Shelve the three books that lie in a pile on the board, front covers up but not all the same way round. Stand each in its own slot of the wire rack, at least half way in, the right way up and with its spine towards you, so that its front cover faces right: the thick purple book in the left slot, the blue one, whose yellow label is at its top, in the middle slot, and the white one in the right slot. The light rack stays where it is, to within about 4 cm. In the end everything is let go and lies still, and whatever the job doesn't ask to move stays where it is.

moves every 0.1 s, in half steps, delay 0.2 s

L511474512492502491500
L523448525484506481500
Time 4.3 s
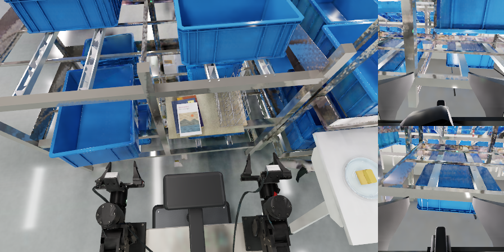C568 R567686300499500600400504499087 L437692295496507600400504496088

L537426524491506471460
L547432516497504463460
L552452516496504459474
L551460517494504458493
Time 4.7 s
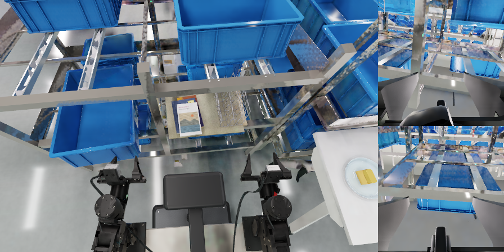C568 R567686300499500600400504499087 L444684298504515599401516501064

L551466523495504456500
L553468527497504455500
L554480533494504455500
L555486537494504455500
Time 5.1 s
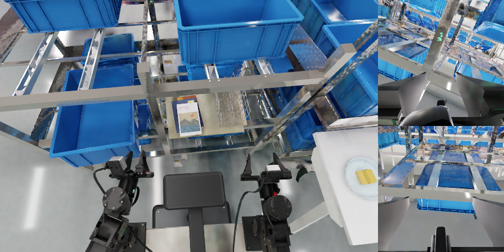C568 R567686300499500600400504499087 L455679302513518597409541505048

L557502538493504457500
L557510541494504455500
L554520541493504457500
L551526539493506459500
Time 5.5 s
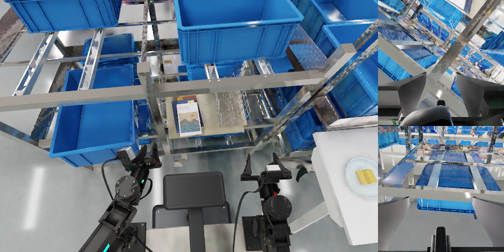C568 R567686300499500600400504499087 L466681308521521595423563503048

L537520527495504469500
L533524526495504472500
L536536531495504472500
L535544530492506472500
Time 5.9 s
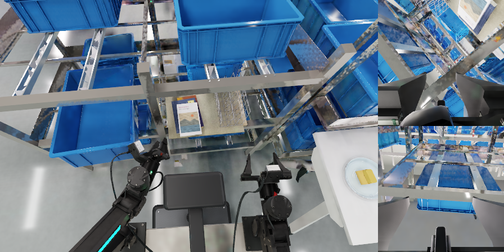C568 R567686300499500600400504499087 L475689315529523593438579500048

L531544529494504474500
L529546530495504472500
L529554528494504474500
L526554528494504474500
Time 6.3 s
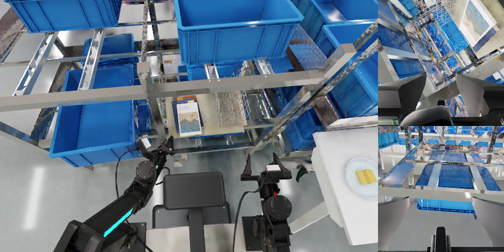C568 R567686300499500600400504499087 L481700320535524591451587495048

L523554528495502475500
L522554527495502475500
L514530517499502483500
L510532516497502485500
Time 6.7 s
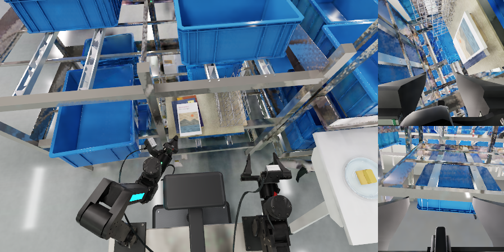C568 R567686300499500600400504499087 L486714324540525588464593490048

L511550520496502483500
L513570519490504481500
L510540513495502488500
L508532512496502489500
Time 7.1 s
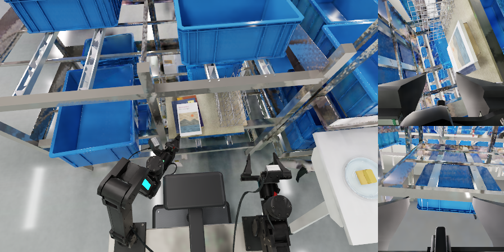C568 R567686300499500600400504499087 L489724327544525586474596486048

L508538512496502489500
L503548508494502489500
L503536508497502492500
L502528507498500493500
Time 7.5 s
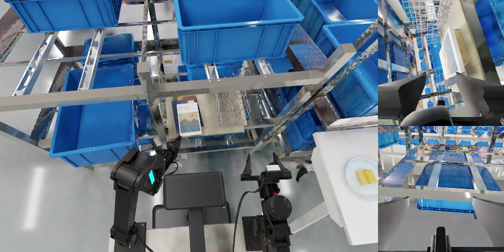C568 R567686300499500600400504499087 L490732330547525585481597482048

L502520504
L502518501498500496500
L500516503
L500520503497502497500
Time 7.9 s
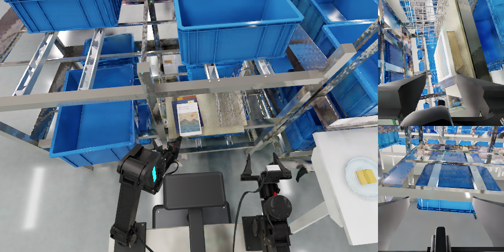C568 R567686300499500600400504499087 L491736331548524584485597481048

L500520503
L502520501497502497500
L500518500
L500512500
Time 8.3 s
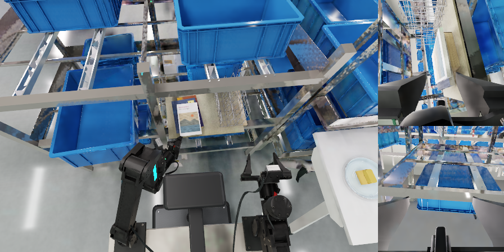C568 R567686300499500600400504499087 L491739331549524584487597480048

L498508499
L498506499
L498508499
L498508499
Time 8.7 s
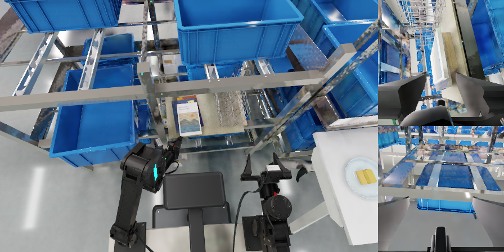C568 R567686300499500600400504499087 L492740332550524583488597479048

L500506497
L498504499
hold
hold
hold
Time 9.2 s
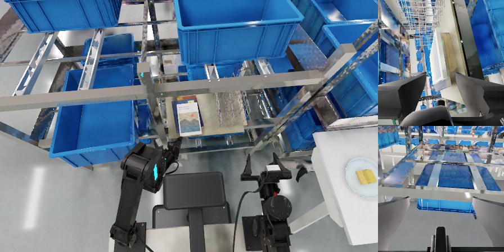C568 R567686300499500600400504499087 L492741332550524583488597479048

hold
L511500518
L524502536498500499500
L527506542
L527508539
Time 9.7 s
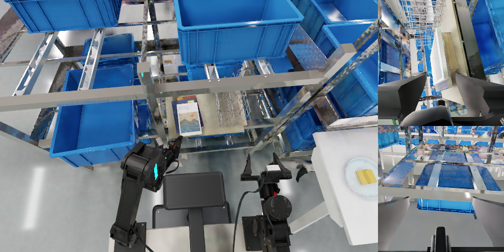C568 R567686300499500600400504499087 L493740334550523584488597480048

L516506527
L507504514
L503494505497498500460
L502482504500498500460
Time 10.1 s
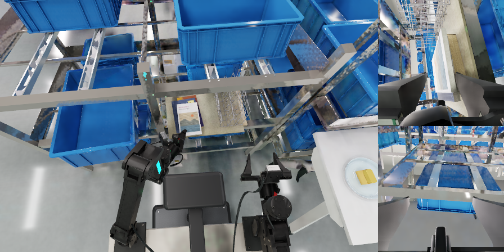C568 R567686300499500600400504499087 L497740341550524583488597479048

L502474504500498500468
L502472504500498500488
L499484502497498500492
L498492499496498502493
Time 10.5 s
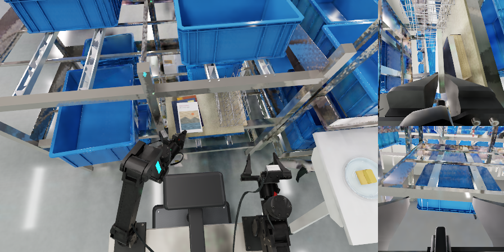C568 R567686300499500600400504499087 L497736341551523583488597480009

L499480492496498502493
L500466484
L500462484
L502456489
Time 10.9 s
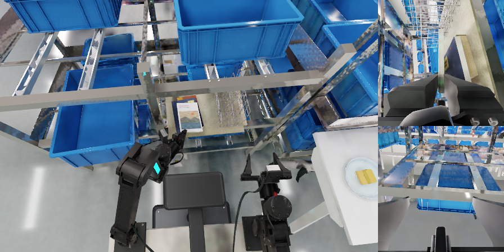C568 R567686300499500600400504499087 L497733340550525583488597479008

L501470496
L502484501
L500494503
L499492504
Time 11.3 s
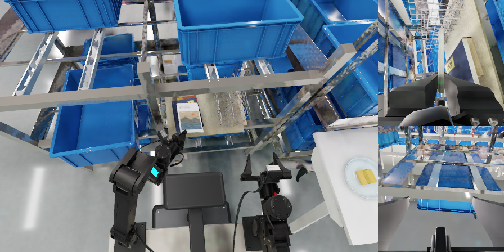C568 R567686300499500600400504499087 L498728338550526583487597478008

L499490504
L500490503
L500490503
L500492503
L502494501
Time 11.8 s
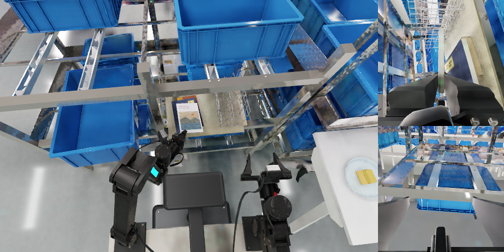C568 R567686300499500600400504499087 L498728338550526583487597477008

L502496501
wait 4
R497488510485502503500 L503500490509508511493
R493476518471504506500 L507500477517516520493
R487476521468512512460 L510500467523522528493
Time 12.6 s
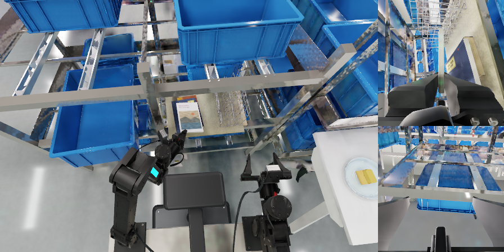C568 R567686300499502600400504499087 L498727338550525583487597479008

R484492518467516517460 L511504462525524529493
R485508514466522518473 L511504462526524531493
R484508513466524521493 L513504464526524531493
R482508511466524521500 L513504464526524531493
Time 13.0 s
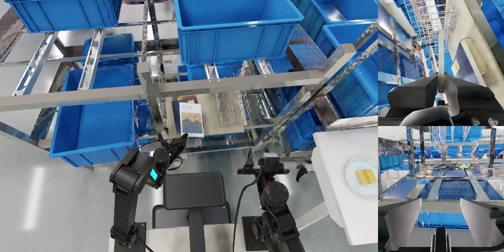C568 R563683304503523597400497503051 L499726333555521580471596495008

R482508511469526521500 L511504462525524529493
R481510513469526521500 L511504462525524529493
R481512513467526519500 L511504462528524529493
R480510511467526519500 L511500462529524528493
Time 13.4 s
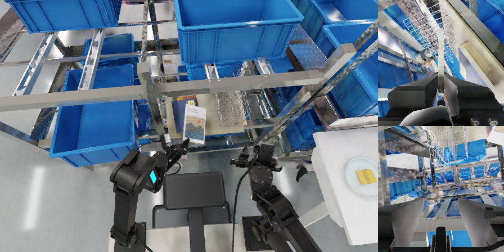C568 R558684306511545589402488518047 L500726327563520575455588514008

R481510510467526517500 L510500461529526528493
R479512509467526517500 L510504461527526526493
R478514507467526517500 L510502461529524528493
R475516508467526517500 L510500461530524526493
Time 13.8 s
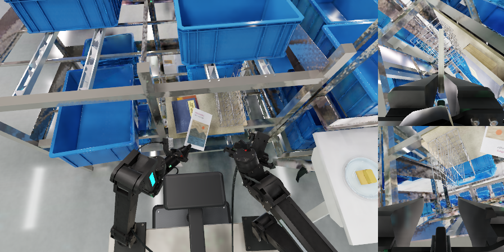C568 R553686309517564575408483536047 L502726320570519569445575536008

R475516508466526515500 L508500460530524526493
R476516506464526514500 L510498458529526525493
R478516505465528513500 L508498460530526523493
R478516505465528513500 L508500460530524523493
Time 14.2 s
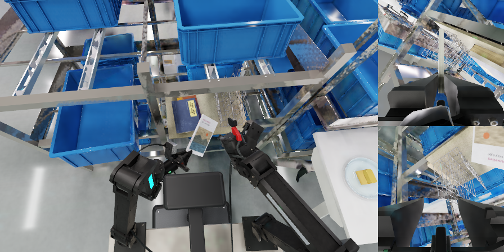C568 R547688312520580557417484553047 L503726314576519563440558555008

R476518503464528511500 L508502457529524525493
R476518503465528510500 L507500458532524525493
R477518502464528508500 L508502457530526523493
R479518500465528507500 L506506460524524521493
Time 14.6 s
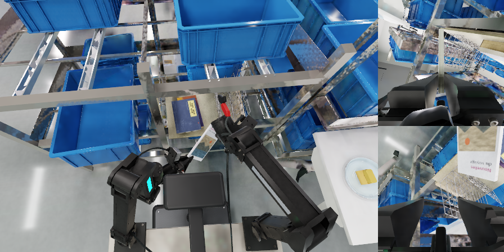C568 R541690314520591535428490569047 L504724308581519555442536573008

R481518497468526507500 L506504466520520517493
R488514495475520505500 L504506474512514513493
R491510495479516503500 L503506481506510508493
R493510496480514501500 L502508486502506504493
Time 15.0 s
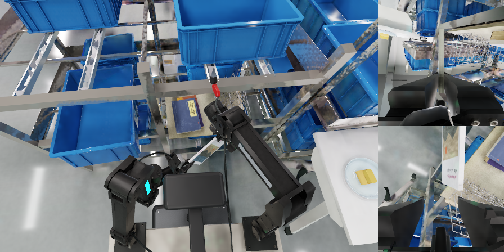C568 R536693316518597514440499580047 L505723303585520549448517584008

R493512496480514499500 L502508486500506503493
R494512495480512499500 L502506486500506503493
R494510495482512500500 L502504489
R497510495482512500500 L501504490
